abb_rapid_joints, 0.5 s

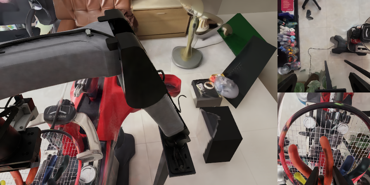R joints 11 114 114 -89 1 100, 367 -153 1114, 1 1 -100, -100 -3 -1, 25. L joints 12 77 98 -85 7 12, 272 270 1240, 44 -2 -90, -3 -100 1, 92. Camera 148 -2 1508, -8 -62 -78, -99 12 0
T_ROB_R: MoveAbsJ [11.4,113.5,113.8,-89.2,0.5,99.9], vmax, fine, tool0;
T_ROB_R: g_MoveTo 24.9;
T_ROB_L: MoveAbsJ [12.1,76.8,98.3,-85.2,7.3,12.0], vmax, fine, tool0;
T_ROB_L: g_MoveTo 92.0;

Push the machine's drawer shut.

T_ROB_R: MoveAbsJ [2.4,96.8,111.7,-88.9,0.6,100.0], vmax, fine, tool0;
T_ROB_R: g_MoveTo 26.1;
